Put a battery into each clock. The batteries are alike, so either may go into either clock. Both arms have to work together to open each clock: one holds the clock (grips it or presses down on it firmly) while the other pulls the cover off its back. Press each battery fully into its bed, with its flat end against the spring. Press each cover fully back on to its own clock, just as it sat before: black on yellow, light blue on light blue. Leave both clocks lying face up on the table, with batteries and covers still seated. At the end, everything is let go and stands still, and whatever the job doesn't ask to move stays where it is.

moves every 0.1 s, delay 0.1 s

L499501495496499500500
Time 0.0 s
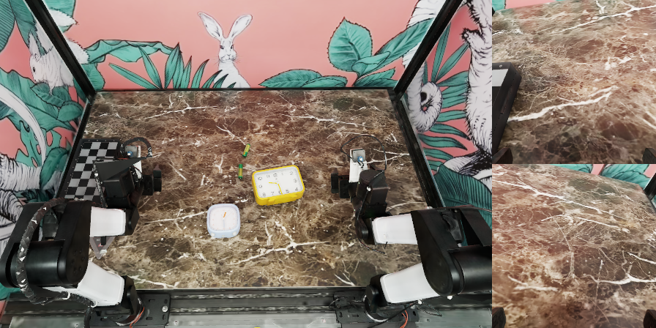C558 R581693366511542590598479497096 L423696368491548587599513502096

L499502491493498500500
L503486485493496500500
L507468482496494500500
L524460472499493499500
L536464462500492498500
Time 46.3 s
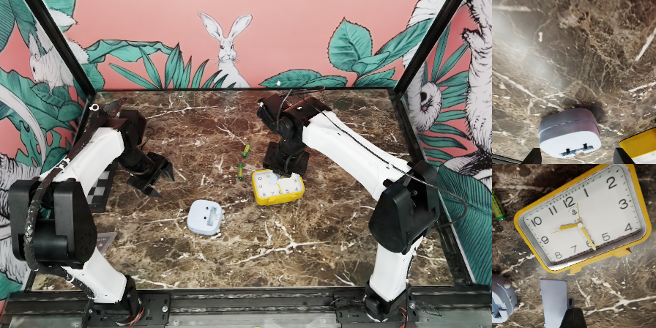C558 R524675349491600503595509471001 L449687347532595496555485582051

R502500495499497499500 L538496578543553517477
R502499496 L541494581544552518484
R501499496 L548494583544550519492
R501498496 L554493584544549520500
R501498497 L564496576539545518500
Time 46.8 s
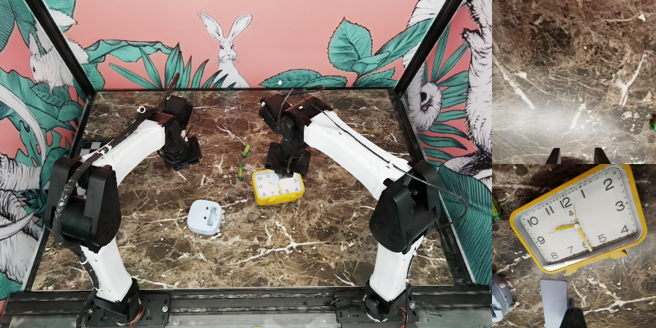C558 R525676348492600502596509473001 L466692368516597520596480520026

R500499497 L571498569535541516500
L576501554527530511500
L578503541521521507500
L564498529515513502500
L550494523512508498500
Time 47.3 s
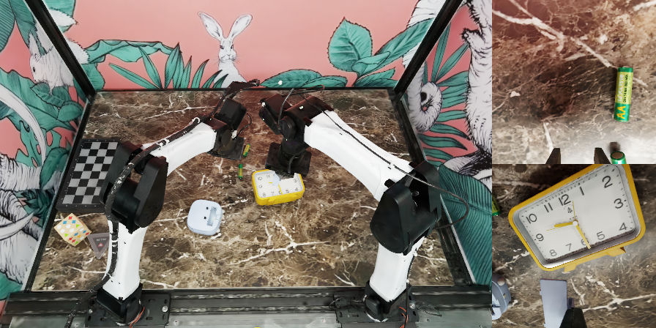C558 R525675348492600502596508474001 L493700383511592538596500473026

L528488520510504496500
L516485520509502496500
L509484520508501496500
L509485520508501495500
L508486518507501495500
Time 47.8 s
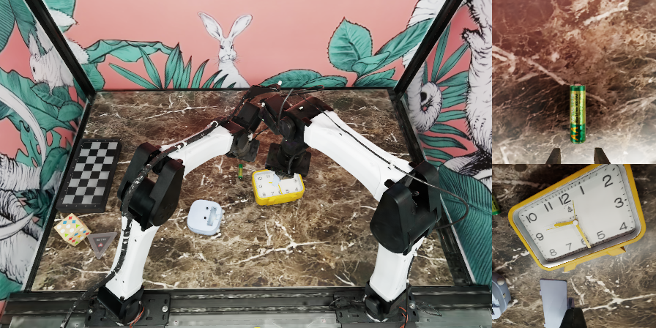C558 R525675348492600502596508474001 L501701384511591540595502469026

L508488517507501495500
L508488515506501496500
L506491512505501497500
L503495508503500498500
L500499503
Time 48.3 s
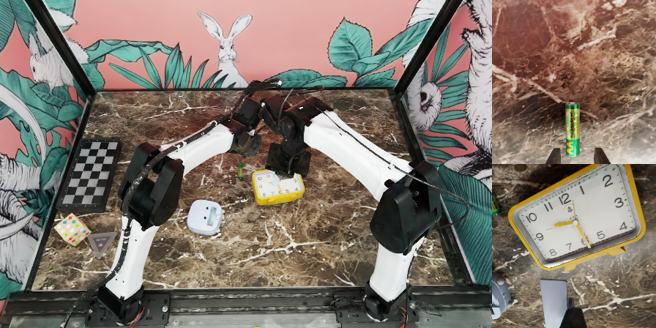C558 R525675348492600502596508474001 L504698388515588545595501468026

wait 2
L500502498
L500502498
L500502498
L500502498
L500502498
L500502499
L500502498
L500501499
L500501499
hold
L499503501500500499500
L498505504
L498514505
L497522505
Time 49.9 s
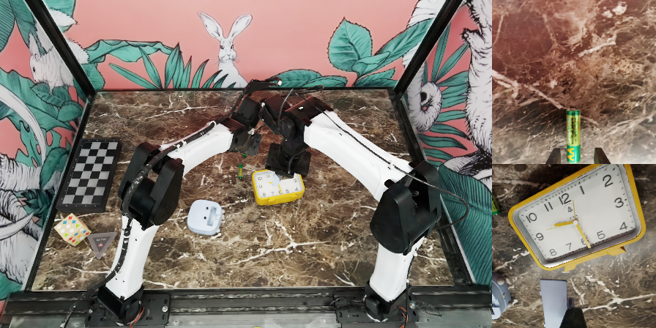C558 R525675348492600502596508474001 L504698389515587546595500468026

L497525504
L498523504499500500500
L499514505
L500508505
L500502504
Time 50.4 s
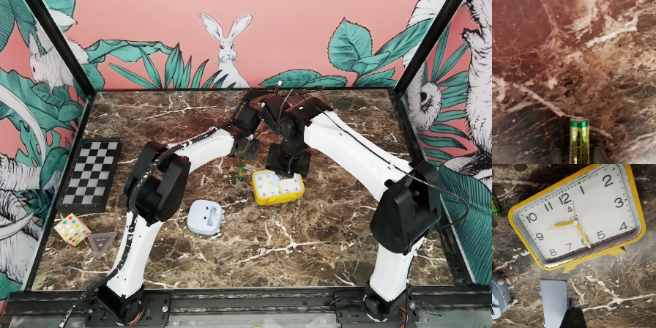C558 R525675348492600502596508474001 L503707390514588544595500469026

L500500503
L499500502
L499501501
L498501501
L498501501
L498501500
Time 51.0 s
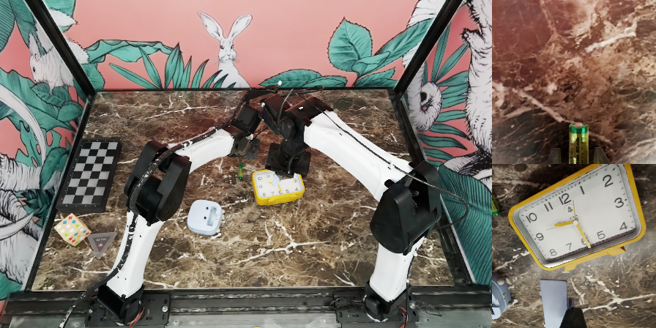C558 R525675348492600502596508474001 L503707391515588545595500469026

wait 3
L501498501
L501498501
L501498500
L501498500500500500494
L500498500500500500494
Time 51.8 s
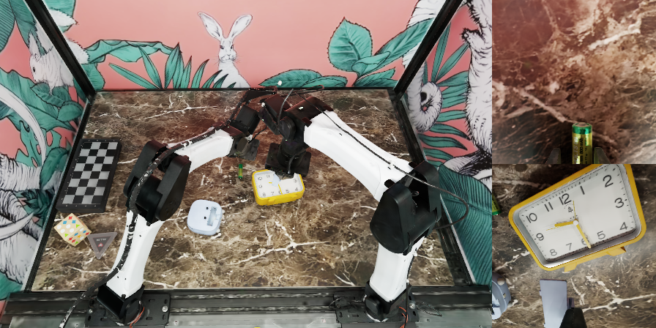C558 R525675348492600502596508474001 L502708391515588545595500469024

L500498500500500500488
L500498500500500500489
L500498500500500500491
L500499500500500500493
L500498500500500500495
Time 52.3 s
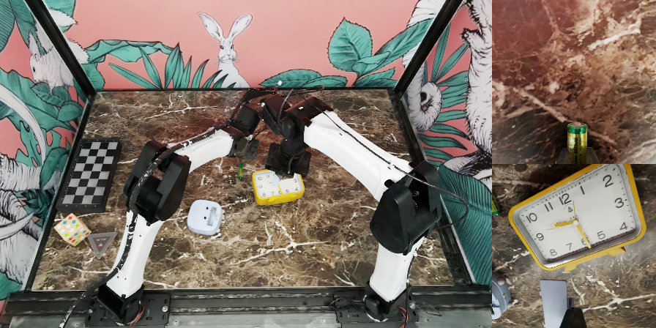C558 R525675348492600502596508474001 L502708391515588545595500469013

L500498500500500500495
L499496497498500501504
L496493495497500502500
L496476494497500502500
L497458494
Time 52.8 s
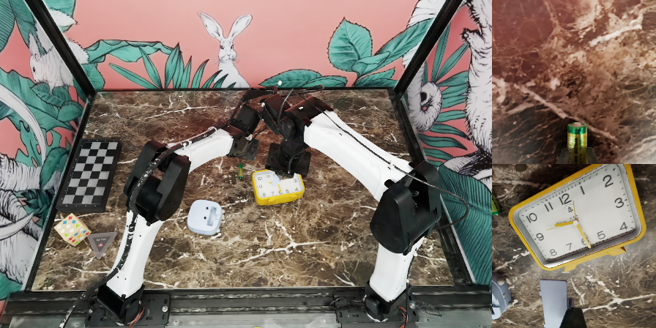C558 R525675348492600502596508474001 L502708390514589543595500469013

L494438483501499500500
L490421472504498498500
L482424453506497497500
L485448461505497498500
L493477474502498500500
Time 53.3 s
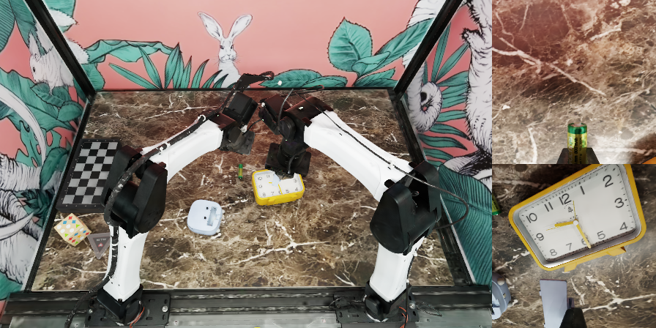C558 R525675348492600502596508474001 L497687381514588545595500469013

L500497493
L499507496499497502500
L499507496499498502500
L499507496
L499506496
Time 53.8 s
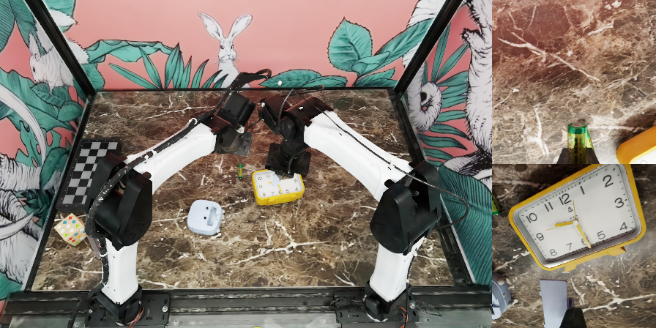C558 R525675348492600502596508474001 L496682378515587546596500470013

L500505497
L500503499
L500502500
hold
hold
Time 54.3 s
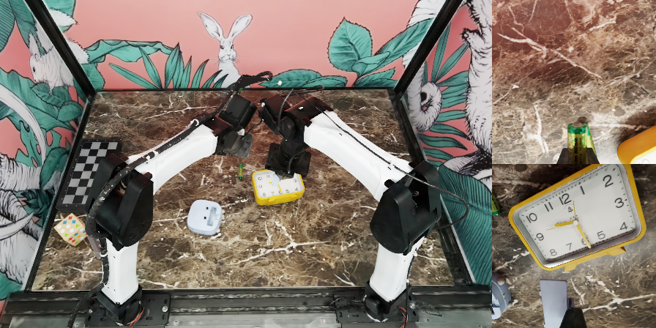C558 R525675348492600502596508474001 L496683377513588546596501471013

hold
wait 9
R510500501500500501504 L497496494500499499500
R519500502 L494492487501498499500
R527498502 L486488467502497498500
R531494503 L481475452504497497500
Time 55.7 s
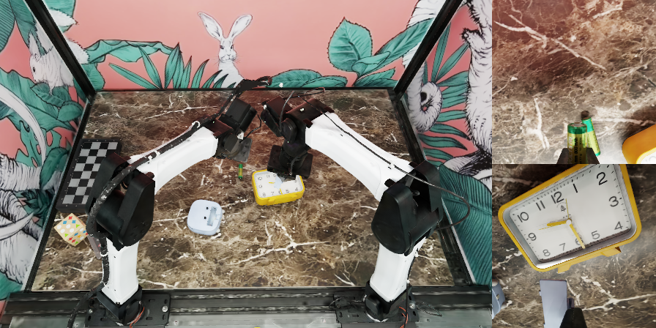C558 R528677347493600500596507474001 L494687374511590543596502472013

R521492502503499502500 L477468440507497494500
R509494500502498502500 L476469438510496493500
R501495501502498502500 L474487436508495493500
R499497501 L475501437507495494500
R499497500 L480513448506495494500
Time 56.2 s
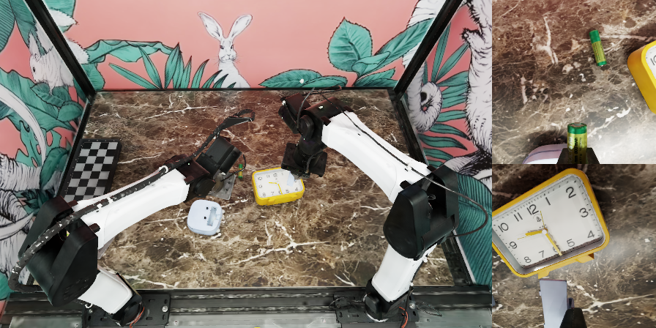C558 R535676348492600502596508473001 L483685345511589544596502472013

R500497500 L485519457505496494500
R500497500 L492514478504497495500
R500497500 L497507493503498496500
R500498500 L503496505505498495500
L504492506505498495500
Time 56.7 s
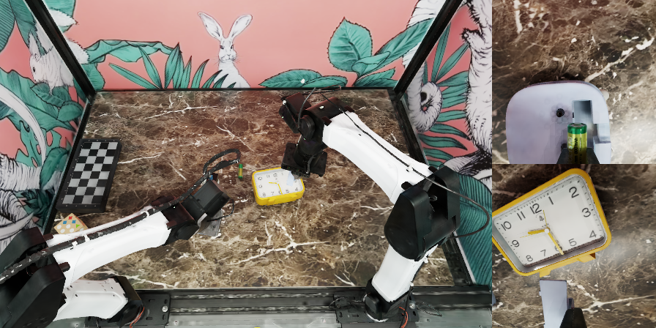C558 R535675348491600502596509474001 L477695328510590543596502473013

L503493505504498496500
L502492505504498497500
L502492504504498497500
L501492504504499497500
L501493503503499498500
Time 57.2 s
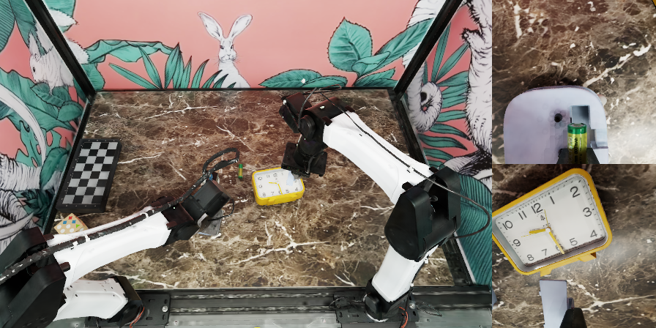C558 R535675348491600503596509474001 L477695329511589544597500474013

L501494502
L501497502
L501498501
L501498501
hold
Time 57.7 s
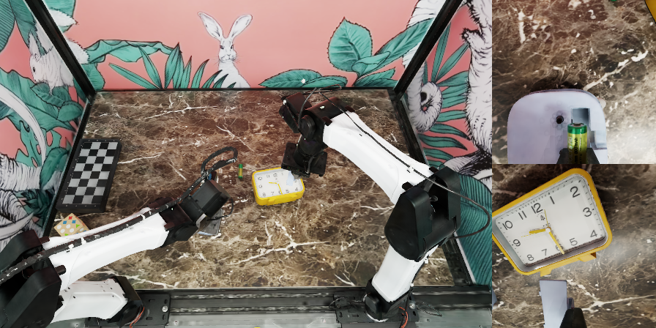C558 R535675348491600503596509474001 L477693330512588546597500475013

hold
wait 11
L501502501500498499500
L503504502501496499500
L504508501501495499500
L505513501500494500500
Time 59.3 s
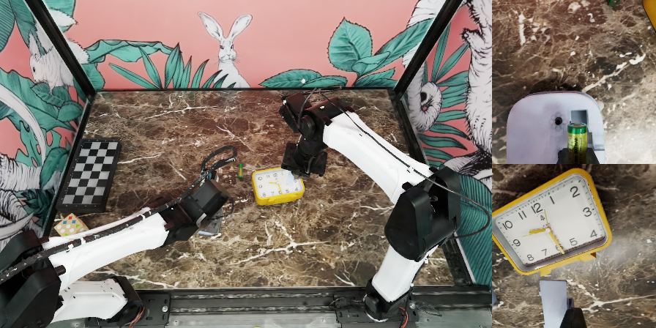C558 R535675348491600503596509474001 L478693330513587547597499476013

L502516500499496501500
L499515499498497502500
L498511499
L497510498
L497510498
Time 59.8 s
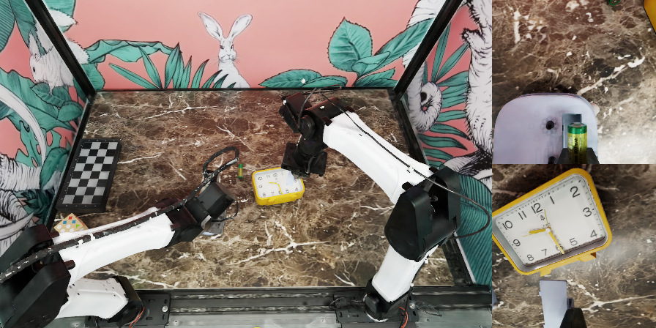C558 R535675348491600503596509474001 L479695330512587547598498479013

L497510498
L496510498
L496510498
L496509498
L496507498
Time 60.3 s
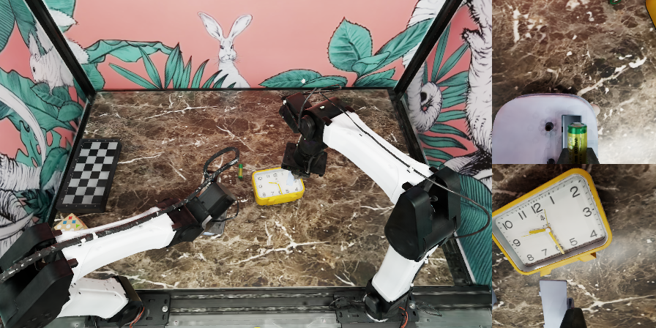C558 R535675348491600503596509474001 L479696330511587547598499480013

L497504498
L499502499
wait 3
L500501500
L501502501501500499500
L500503500
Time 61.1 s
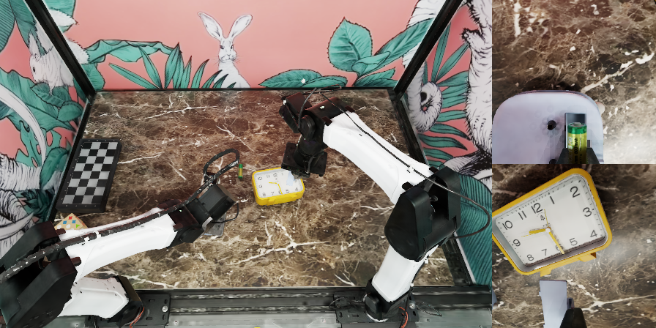C558 R535675348491600503596509474001 L479697330510588547598500480013

L500504500500500500500
L500502500
hold
L501499501500500500514
L501499501500500500506
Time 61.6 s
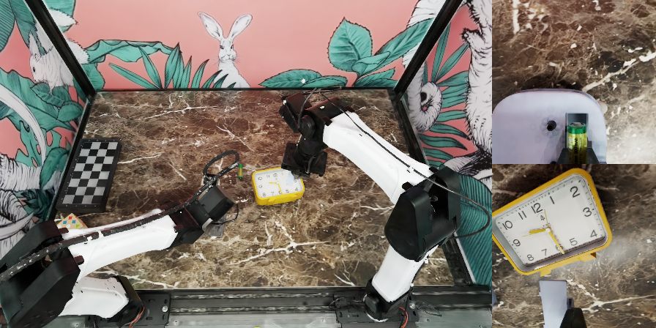C558 R535675348491600503596509474001 L478699329510588547598500480015

hold
hold
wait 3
L498497498499501501500
L496495496498501502500
L497486495497502502500
